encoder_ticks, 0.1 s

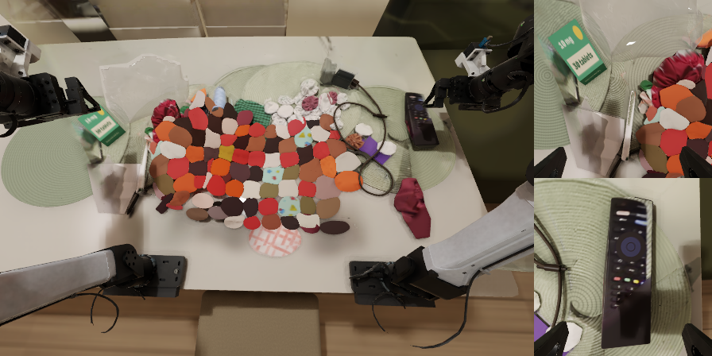R joints -23 118 102 -55 -6 -18, 443 -482 114, 33 -3 -94, -7 -100 0, 94. L joints 19 81 82 -64 2 3, 316 412 229, 43 12 -90, 26 -97 0, 95. Camera 54 -8 559, 35 2 -94, 3 -100 -1
1787,3395,3211,1417,1981,1838,94,2264,2971,2978,1316,2069,2083,95

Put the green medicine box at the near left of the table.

1787,3399,3214,1415,1981,1839,95,2285,3021,2942,1415,2035,2019,95
